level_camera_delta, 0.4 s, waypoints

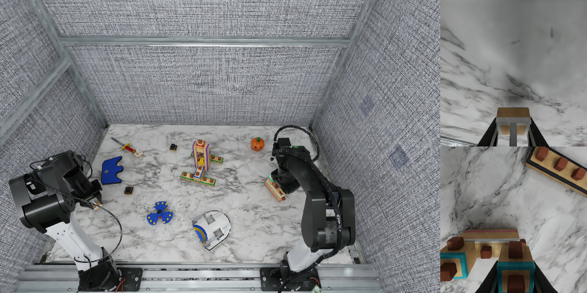R 265 775 429, 21 97 7, 50 -5 -87, 31. L -499 836 388, 11 98 -18, 78 2 62, 30. Camera 869, 0 77 64, 100 -1 0

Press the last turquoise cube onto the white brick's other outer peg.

R496500503504500503469 L504489503503498499470
